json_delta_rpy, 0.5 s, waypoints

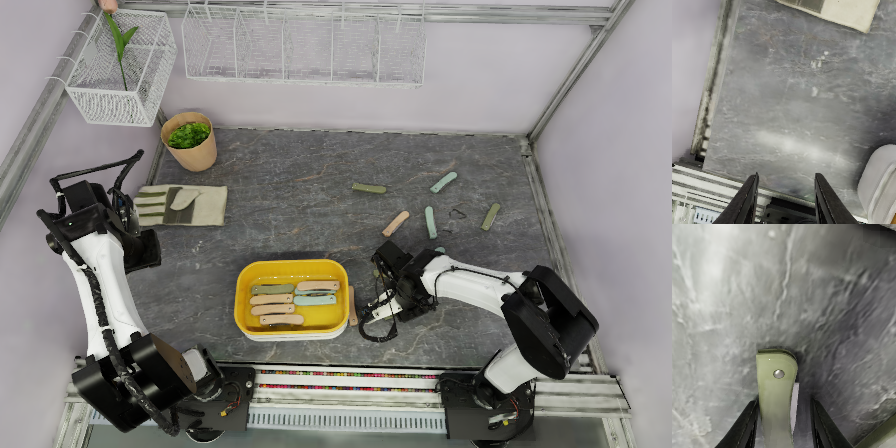R 185 -127 15, 2 0 -100, 91 41 2, 39. L 215 427 192, 23 8 -97, 31 -95 0, 40. Camera -96 43 936, 48 -1 -88, 2 -100 2

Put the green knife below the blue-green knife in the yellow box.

{"right": {"position": {"x": -7.4, "y": -3.2, "z": 0.4}, "rotation": {"roll": -0.4, "pitch": 1.8, "yaw": 0.0}, "grip": 0.04}, "left": {"rotation": {"roll": 0.1, "pitch": 0.0, "yaw": 0.0}, "grip": 0.42}}
